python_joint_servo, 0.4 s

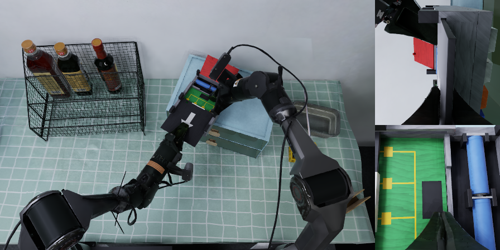R joints 15 108 -96 24 55 -52, 438 -85 206, 32 45 -83, 85 -53 4, 0. L joints -52 100 -35 -23 -59 98, 335 2 203, 86 -50 -4, -4 2 -100, 3. Camera -1 1 937, 43 -1 -90, 0 -100 1
right.servo_j([0.263, 1.880, -1.672, 0.427, 0.960, -0.901])
right.gripper.move(0.000)
left.servo_j([-0.906, 1.738, -0.615, -0.398, -1.034, 1.712])
left.gripper.move(0.003)

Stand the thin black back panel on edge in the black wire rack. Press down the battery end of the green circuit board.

right.servo_j([0.234, 1.891, -1.657, 0.417, 0.921, -0.913])
left.servo_j([-0.951, 1.678, -0.518, -0.435, -1.071, 1.714])
left.gripper.move(0.000)
